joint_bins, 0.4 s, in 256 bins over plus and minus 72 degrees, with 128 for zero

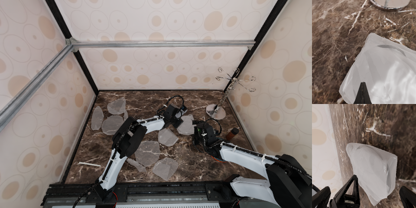R joints 28 76 28 9 18 104, 328 -191 79, 78 7 -62, -61 -5 -79, 99. L joints -42 131 90 -2 10 8, 418 -116 44, 43 -61 -67, -82 -58 0, 0. Camera -58 62 795, 64 -1 -77, -1 -100 1

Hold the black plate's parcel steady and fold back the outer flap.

128 128 128 129 127 128 255 128 128 128 129 129 128 0
